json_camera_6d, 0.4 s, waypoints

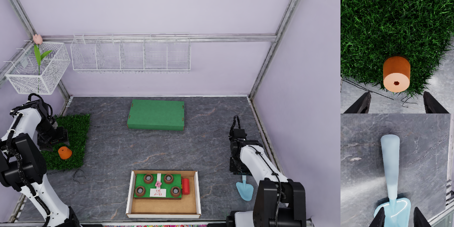R 325 255 838, 39 57 72, 90 -6 -44, 36. L -505 149 884, -1 64 77, 92 -30 26, 67. Camera 864, 0 -65 -76
{"right": {"position": [0.325, 0.255, 0.838], "rotation": [0.203, -0.821, 0.533, 0.897, -0.062, -0.437], "gripper": 0.036}, "left": {"position": [-0.505, 0.149, 0.884], "rotation": [-0.397, -0.708, 0.585, 0.918, -0.301, 0.259], "gripper": 0.067}}

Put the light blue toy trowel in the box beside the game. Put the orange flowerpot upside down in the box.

{"right": {"position": [0.326, 0.260, 0.864], "rotation": [0.212, -0.826, 0.522, 0.920, -0.012, -0.392], "gripper": 0.036}, "left": {"position": [-0.505, 0.166, 0.902], "rotation": [-0.393, -0.695, 0.602, 0.919, -0.296, 0.259], "gripper": 0.067}}
